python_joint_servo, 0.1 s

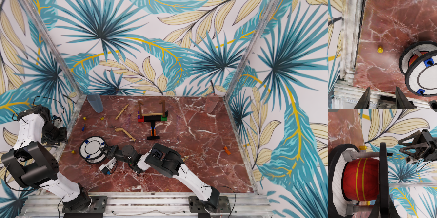R joints 63 144 78 67 -11 -91, 253 267 86, 27 96 0, -1 0 100, 9. L joints 31 96 84 -77 1 14, 261 458 157, 0 0 -100, 29 -96 0, 36. Camera -110 -60 911, 63 -2 -78, 0 -100 2
right.servo_j([1.098, 2.512, 1.353, 1.166, -0.193, -1.592])
right.gripper.move(0.009)
left.servo_j([0.536, 1.680, 1.461, -1.345, 0.013, 0.245])
left.gripper.move(0.036)

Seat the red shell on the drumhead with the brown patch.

right.servo_j([1.095, 2.535, 1.358, 1.181, -0.192, -1.592])
right.gripper.move(0.000)
left.gripper.move(0.037)
